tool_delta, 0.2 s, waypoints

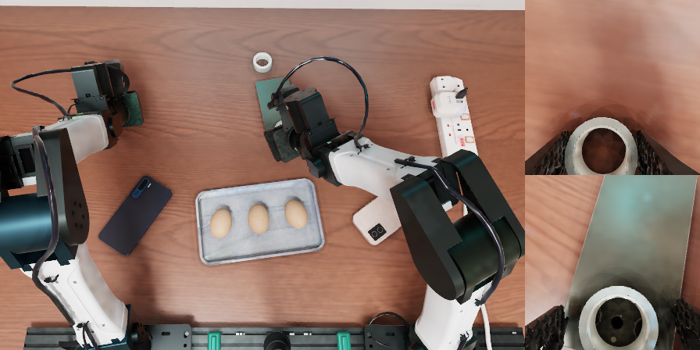R 56 759 361, -29 78 55, 88 0 47, 71. L -302 769 425, -11 78 62, 99 1 16, 43. Camera 785, 1 95 32, 100 -1 0

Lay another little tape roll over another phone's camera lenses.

R504500499501501499501 L525501475500499501494
